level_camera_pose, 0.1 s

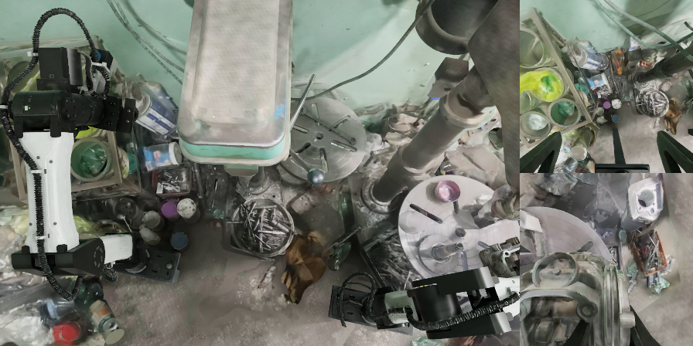R 616 915 80, 31 94 10, 32 -1 -95, 30. L -314 734 413, 9 87 49, 98 2 -20, 94. Camera 1041, 0 94 34, 100 0 0
R654729270531594510532499405030 L422684353509587549598502480094

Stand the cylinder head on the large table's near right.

R657737273531595509531499405000
